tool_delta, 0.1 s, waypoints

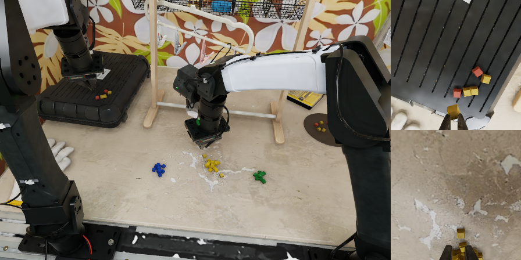R 36 491 432, -7 99 11, 91 2 41, 13. L -294 400 572, -7 96 26, 96 0 26, 8. Camera 539, 2 71 71, 100 -3 0

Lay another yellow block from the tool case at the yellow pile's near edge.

R464536449500501500511 L459540464494497524494
